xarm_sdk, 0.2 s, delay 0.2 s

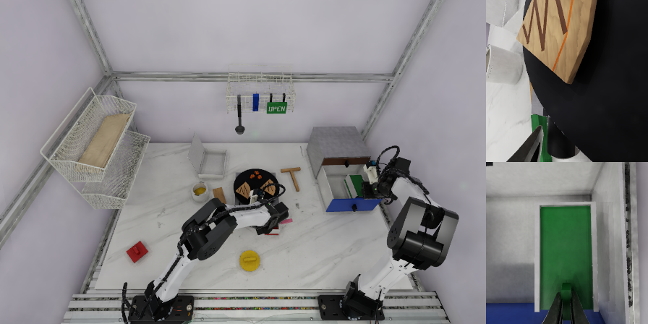R 396 -456 91, 47 2 -88, 3 -100 0, 9. L 333 57 26, 58 50 -64, 0 -79 -62, 42. Camera -126 54 890, 65 -1 -76, 0 -100 1
right.set_servo_cartesian([395.7, -455.6, 90.9, -179.7, -28.1, 1.6])
right.set_gripper_position(82)
left.set_servo_cartesian([332.8, 57.2, 26.1, -136.0, -27.4, -23.9])
left.set_gripper_position(383)

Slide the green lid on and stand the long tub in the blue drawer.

right.set_servo_cartesian([399.7, -459.4, 80.7, -180.4, -27.3, 1.9])
right.set_gripper_position(13)
left.set_servo_cartesian([332.5, 57.5, 26.7, -135.9, -27.4, -23.9])
left.set_gripper_position(389)
